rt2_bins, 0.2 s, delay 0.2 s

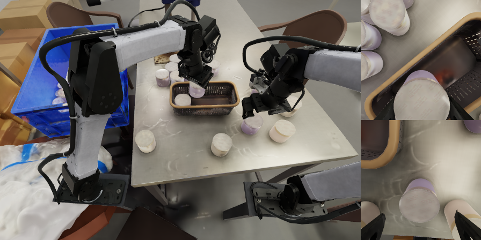R 266 -236 92, 12 4 -99, 23 -97 -1, 92. L 391 -25 117, 28 -19 -94, -57 -82 -1, 66. Camera -80 -1 562, 55 6 -83, 6 -100 -3

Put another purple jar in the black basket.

0 127 129 124 128 128 128 0 128 128 128 128 128 128 102
